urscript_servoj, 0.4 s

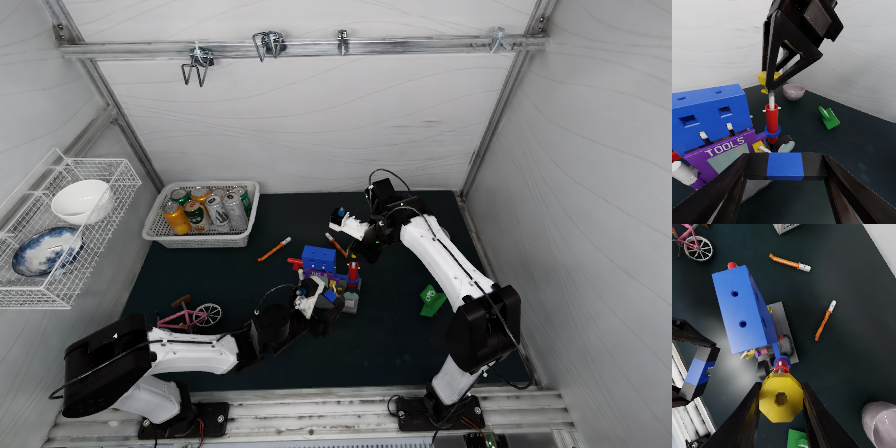R joints 20 94 91 -63 -20 -37, 336 -114 210, 23 45 -86, 89 -46 0, 38. L joints -64 86 30 44 -16 -5, 232 -46 164, 67 -71 -19, -72 -69 4, 71. Camera -138 -58 879, 65 -1 -76, -2 -100 -1
servoj([0.3553, 1.6471, 1.5871, -1.0948, -0.3492, -0.6463]) # right
rq_move(146) # right
servoj([-1.1150, 1.4953, 0.5260, 0.7755, -0.2843, -0.0876]) # left
rq_move(49) # left

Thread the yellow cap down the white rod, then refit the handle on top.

servoj([0.3487, 1.6215, 1.5008, -1.0153, -0.3510, -0.6376]) # right
rq_move(158) # right
rq_move(80) # left
